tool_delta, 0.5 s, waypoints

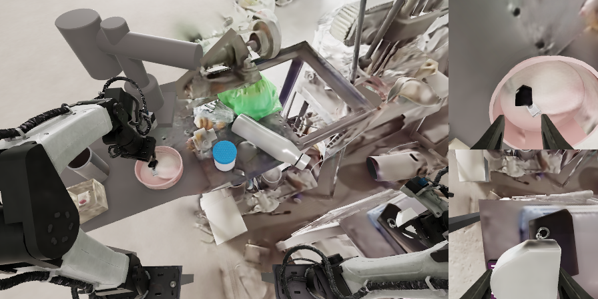R 497 563 113, -9 98 20, 92 0 40, 67. L -251 547 315, 5 99 15, 98 -2 -21, 39. Camera 623, -1 85 53, 100 1 0

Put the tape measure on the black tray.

R441569521496501507489 L500500500500500500501
